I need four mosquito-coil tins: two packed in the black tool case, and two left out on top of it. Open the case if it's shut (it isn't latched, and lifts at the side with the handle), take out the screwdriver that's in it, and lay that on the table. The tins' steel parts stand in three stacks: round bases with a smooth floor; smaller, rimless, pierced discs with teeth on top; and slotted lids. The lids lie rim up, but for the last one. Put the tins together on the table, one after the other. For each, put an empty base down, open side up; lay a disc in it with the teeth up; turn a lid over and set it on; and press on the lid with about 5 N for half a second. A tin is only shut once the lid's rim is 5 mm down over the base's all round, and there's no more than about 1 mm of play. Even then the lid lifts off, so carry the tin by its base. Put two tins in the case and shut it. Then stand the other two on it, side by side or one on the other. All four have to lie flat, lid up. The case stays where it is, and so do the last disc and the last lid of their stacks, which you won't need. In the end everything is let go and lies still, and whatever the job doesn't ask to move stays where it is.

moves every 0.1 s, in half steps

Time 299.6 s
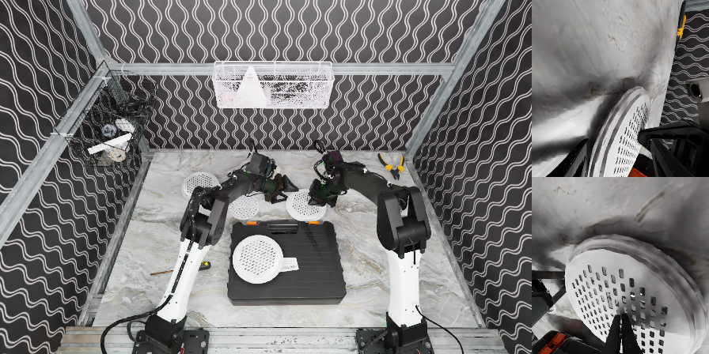C550 R536713395458590515584544469003 L521711405584553509553415505060

R502510494 L500502492
R502510494 L500502492
R502510494 L500502492
R502510494 L500500492
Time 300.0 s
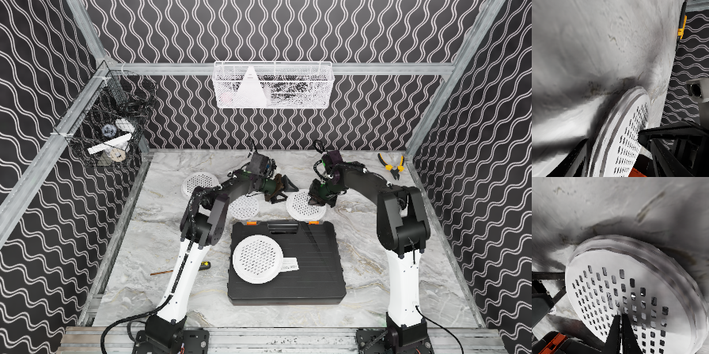C550 R536713395458590515584544469003 L521711405584554509553416505060

R502510494 L500500494
R504510494 L500500494
R504510494 L502500496
R502510494 L502500496
R502510494 L502500496
R504512494 L502500496
R504512494
R502512494
R502512494
R504512494
R504494494 L488498497
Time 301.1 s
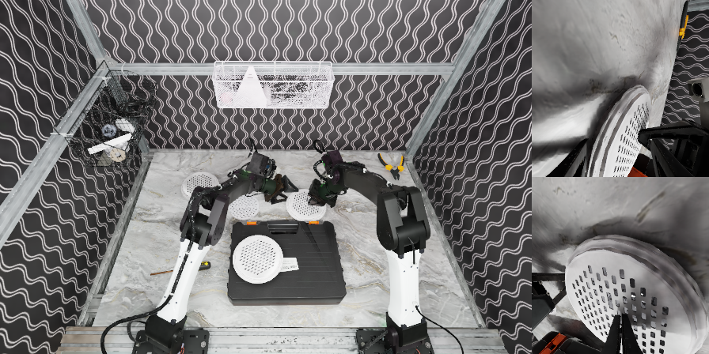C550 R536713395458590515584544469003 L521712404584554508554416506060

R504476494 L476494495
R510456493496496498506 L469492490500504498500
R518434493498492500506 L465490490
R526430500502476506519 L467486490504506498505
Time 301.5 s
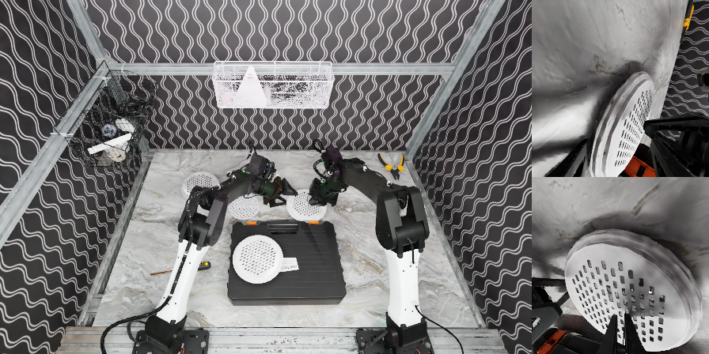C550 R537710394461591511586541469011 L520711399584555503554416508061

R534436504507462512516 L470484494508506498505
R540452506507454518525 L470482496510506497506
R544468499503450520516 L470482496510506497500
R542480494501454522525 L470480498512506497505
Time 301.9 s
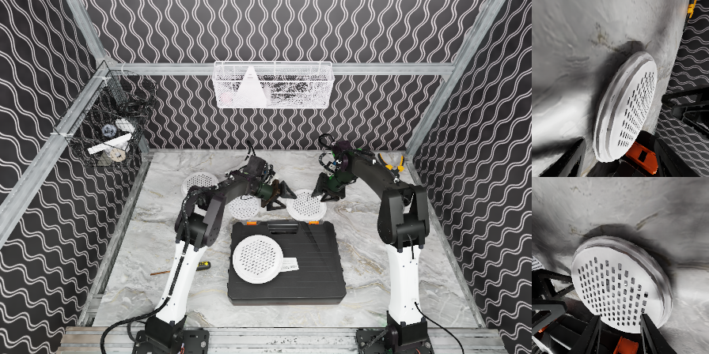C550 R543707396455589504588545485043 L518711394584555498555416507068

R536482492503460524516 L472478500512508497500
R535488488506472526524 L474478508512504497500
R536494494508482530515 L479480517514502497500
R522488497508488526508 L481480523514500497500
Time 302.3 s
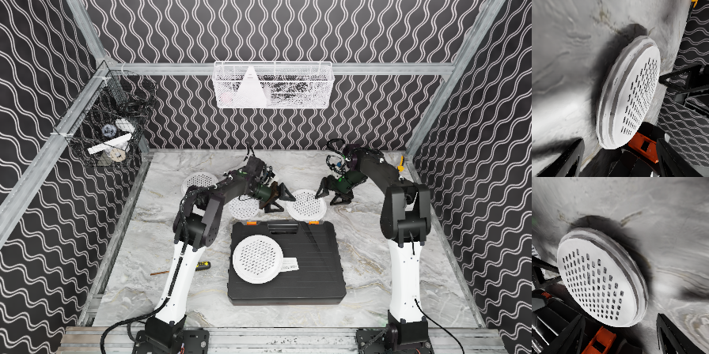C550 R549709395449586497586551495069 L517710392583555495555417506070

R510484499507492520500 L481480525514498497500
R498478502507494514500 L484480527514496497500
R492476502507496512500 L484480529516496497500
R494476502507496512500 L486480529516496497500
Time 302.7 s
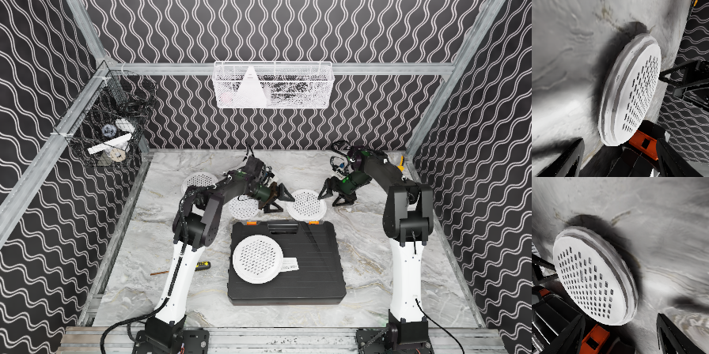C550 R551710395446584497584554496069 L516710391584555494555417506070

R494476502507496512500 L490480529516496497500
R496478502507498510500 L495480524514498497500
R500480502504500506500 L503482516512500497500
R502484502 L509480510510502495500
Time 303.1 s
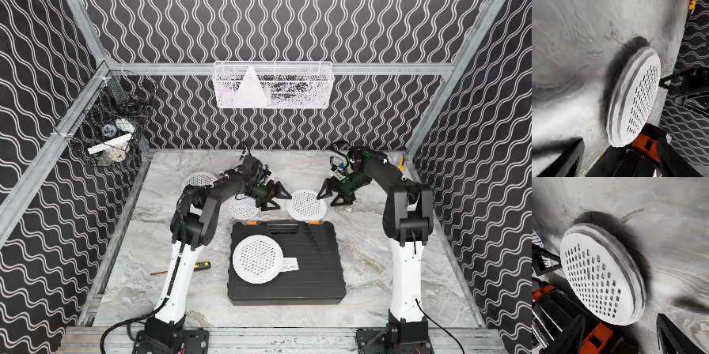C550 R550710394442582496582558498069 L514710394583555498555417504070

R502482504 L508482506508502496500
R504484504 L508482504504502496500
R504484504 L506486500
R504486504 L506492498
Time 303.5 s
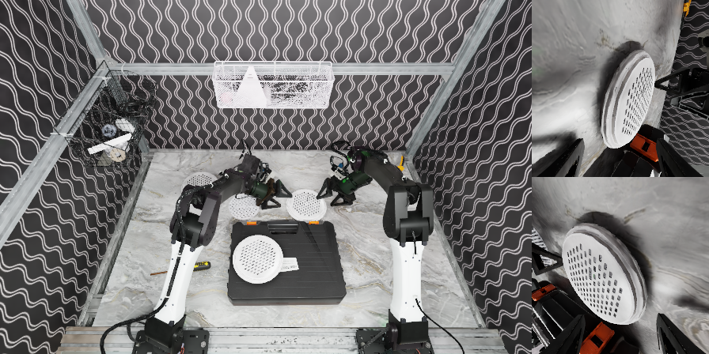C550 R550709394442581496581558498069 L514709395584555500555416502070

R502488502 L506494498
R500492502 L504494498
L504494500
L504496500
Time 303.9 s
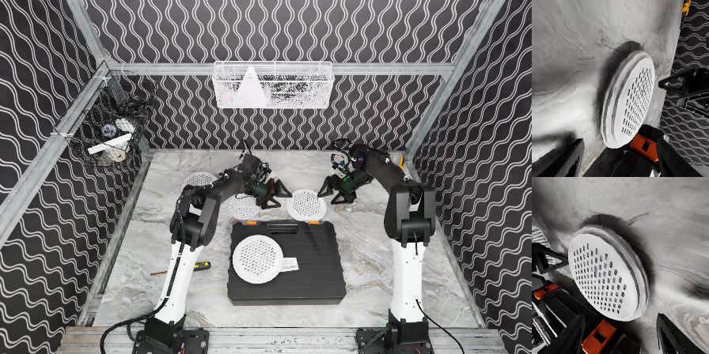C550 R550707395442581498581558499069 L514709395584554500554416502070

R500504500 L504496500
R500504500
R500504500
R500504500 L500504496
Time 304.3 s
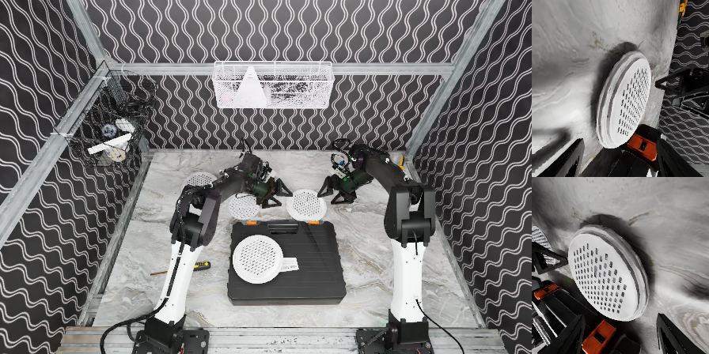C550 R550707395442581498581558499069 L514708396584554500554416501070

R500504500 L498504498
R500504500 L498504498
R502504500 L500504498
L500504498
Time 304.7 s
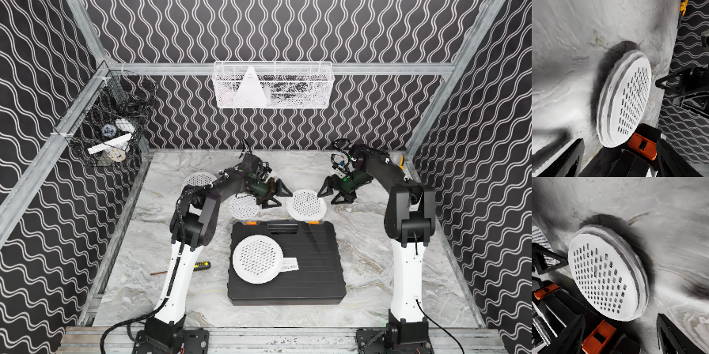C550 R550707395442581498581558499069 L514708395584554499554416502070

hold
R494518500 L504508502
R486532501500500496500 L512512501
R484540499 L512516503
R484540499 L510520503
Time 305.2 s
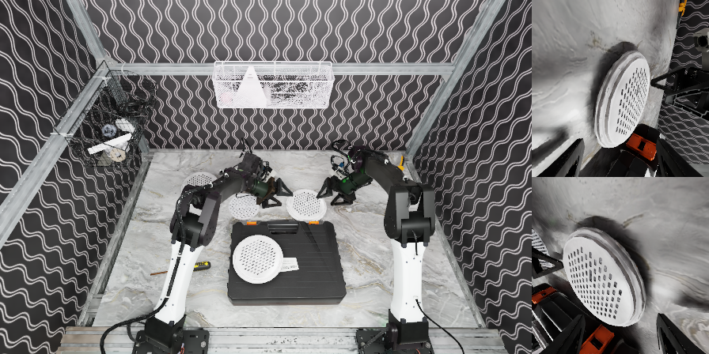C550 R550710395442582499582558498069 L515707396585553499553415502070

R482536499 L510528503
R484536501 L510534501
R488532499 L508534502
R490528497 L506534502
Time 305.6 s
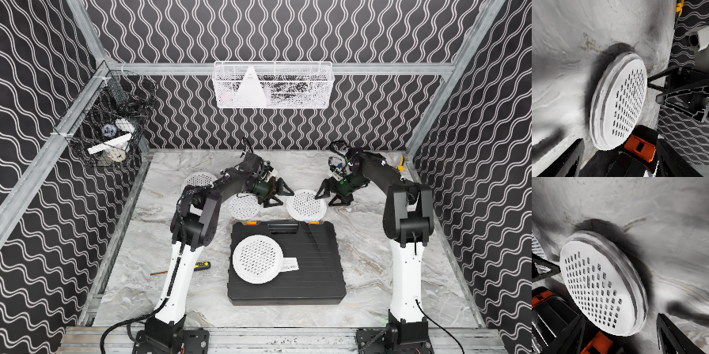C550 R548711396442582500582558499069 L516707396585553500553415500070

R492526494 L504536500
R492524492496498498500 L502536500
R492524492494498498500 L502536500
R492524492494498496500 L502536500
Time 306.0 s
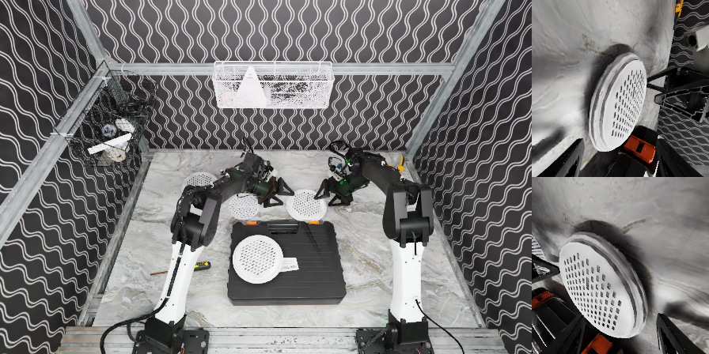C550 R548712396443582500582557499069 L516707396585553500553415500070

R492522492496498498500 L502536498
R496518494 L500530498
R500512498 L498516500
R502508500 L498506500
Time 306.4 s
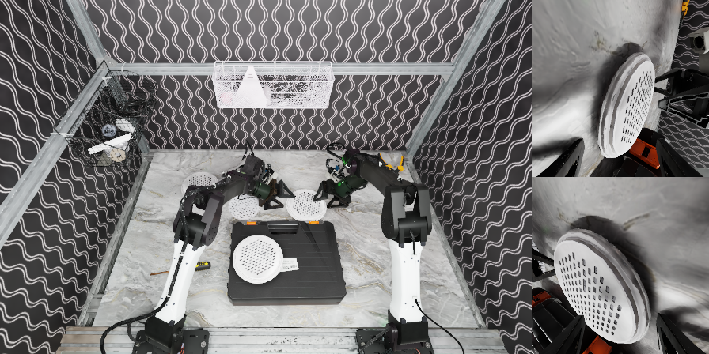C550 R547714395443582499582557499069 L516710396585553499553415502070

R502506500 L498504500
R502506500 L498504500
R502506500 L498504500
R502506500 L498504500
R502508500 L498504500
R502508500 L498504500
R502506500 L498504500
R502506500 L498504500
R502506500 L498504498
R502506500 L498504500
R502506500 L498504500
R502506500 L498504500
R502506500 L498504498
R502506500
R502506500
R502506500 L508502498
R502506500 L518502499
R502506500 L528502498500500498500
R502506500 L536502498
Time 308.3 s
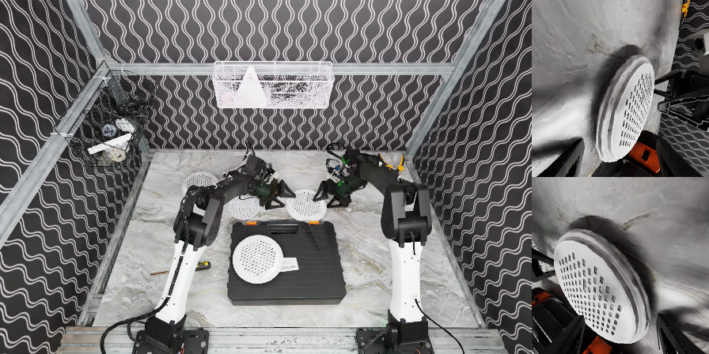C550 R547714395443582499582557499069 L518710396585553500553415501070

R502506500 L540502498
R502506500 L540502500498500494500
R502506500 L538502500498500494500
R502506500 L538502500498500494500
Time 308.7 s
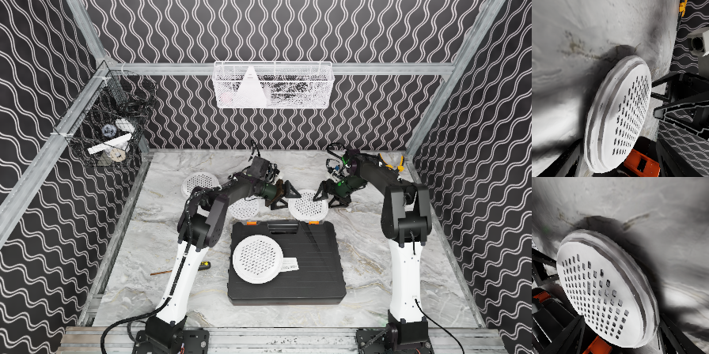C550 R547714395443582499582557499069 L523710396585552501552415501070

R502506500 L530502500496502496500
R502506500 L524502499
R502506500 L524502495498504496500
R502506500 L521502489498506496500
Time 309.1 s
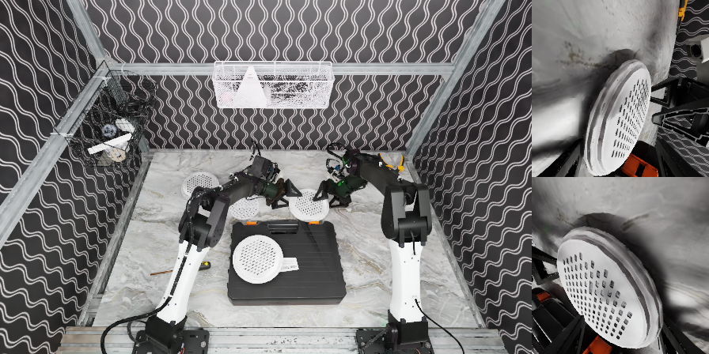C550 R547714395443582499582557499069 L523710397585553503553415502070

R502506500 L521502489498506496500
R502506500 L521502489498506496500
R502506500 L521502489498506496500
R502506500 L519502487498506496500
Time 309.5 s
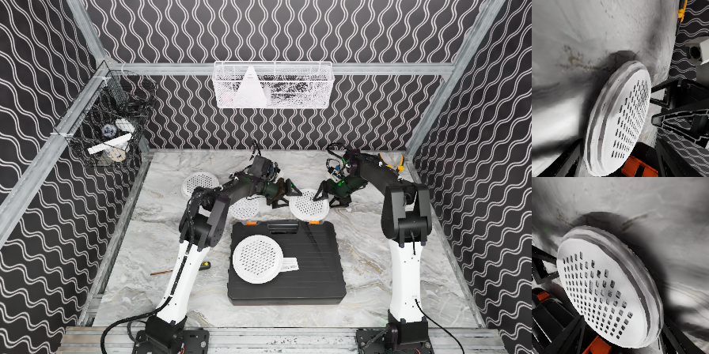C550 R547714395443582499582557499069 L523710398585553503552415502071

R500506500 L517502485498506496500
R500506500 L517502485498506496500
R502504500498500506500 L521502485498506496500
R504502500499500514500 L523502485498506496500
R504500500499500520500 L525502484498506496500
R502500498498498526500 L525502484498506496500
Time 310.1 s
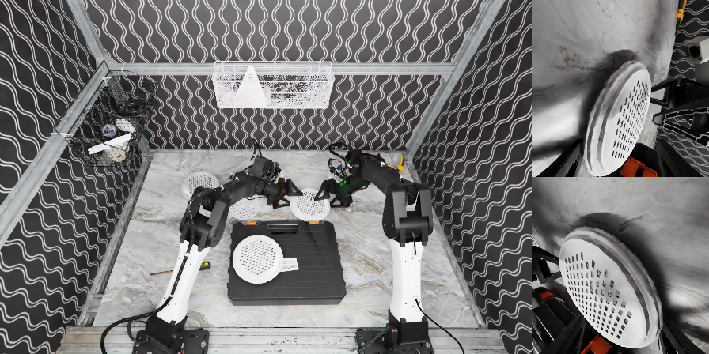C550 R548713395441581499581559498069 L524710398585552503552415502071

R500498496500496530500 L525502484496506496500
R498498496500496532500 L523502485496506496500
R496498496500496532500 L525502484496506496500
R496498494500496532500 L525502484496506496500
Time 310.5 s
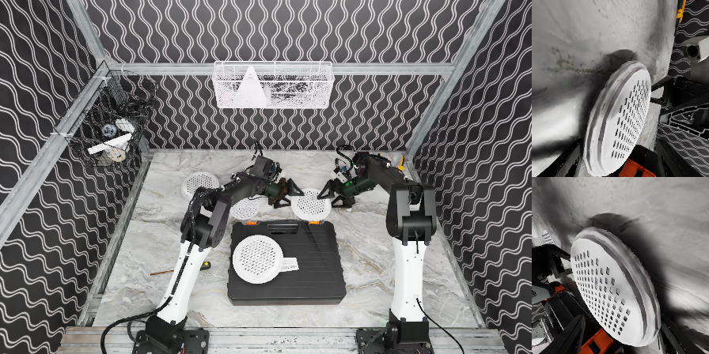C550 R550712396430572500572570497069 L525710398585552503552415502071

R494498494500496532500 L525502484496506496500
R494498494502494530500 L527502482496506498500
R494498494500494530500 L521502485496504498500
R496498494500496530500 L517504487
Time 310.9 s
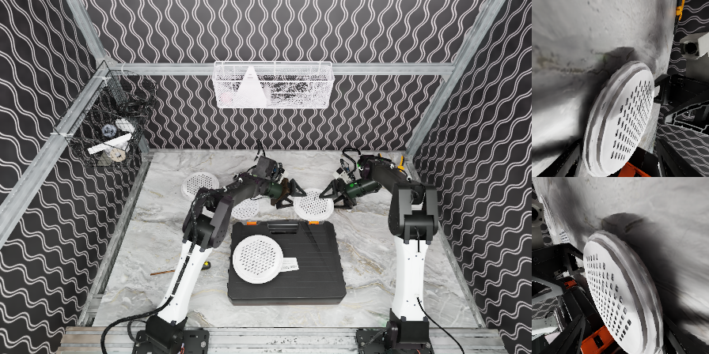C550 R551712396421562500562579497069 L528710398586551502551414501071

R494498494499496524500 L515502487
R492500492501496514500 L511504489
R492502492500496508500 L504504494
R492502492500496504500 L500504498
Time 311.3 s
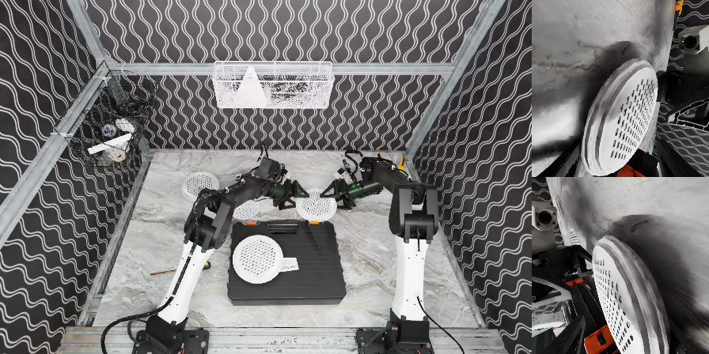C550 R551711396418557500557582497069 L530710396586551501551414501071

R494502492 L498504498
R494502492 L498504498
R494502492 L498504498
R494502492 L498504498
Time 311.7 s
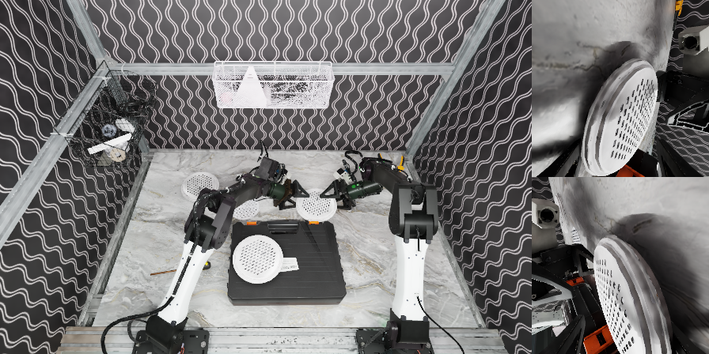C550 R550711396417556500556583499069 L530710396586551501551414501071

R496502494 L498504498
R498504496 L498504496
R498502496 L498504498
R498502496 L496504498
